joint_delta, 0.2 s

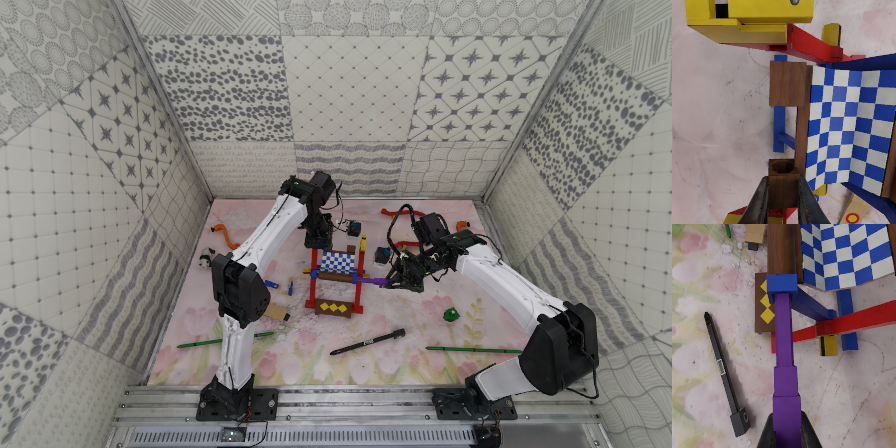R joints 24 85 72 -58 -32 -54, 261 -96 169, 3 59 -81, 99 -12 -5, 16. L joints -28 120 125 -84 11 67, 372 78 192, 7 -26 -96, -99 10 -10, 21. Camera -118 57 881, 64 -1 -77, 0 -100 0

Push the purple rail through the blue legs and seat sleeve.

R500500500500500500484 L510518507491517507479
